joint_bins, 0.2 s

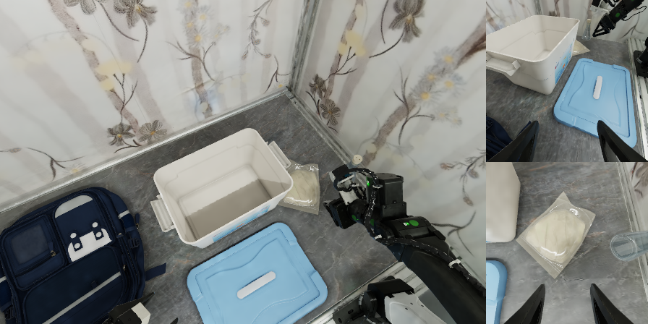R joints -20 56 29 -25 -10 -15, 260 -365 100, 63 -3 -77, -2 -100 2, 54. L joints -9 56 30 -15 52 33, 228 135 177, 33 -85 -41, -93 -37 2, 70. Camera 145 -9 787, 44 -24 -87, -48 -88 0

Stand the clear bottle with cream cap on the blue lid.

122 134 131 134 133 136 145 128 128 128 128 128 128 186
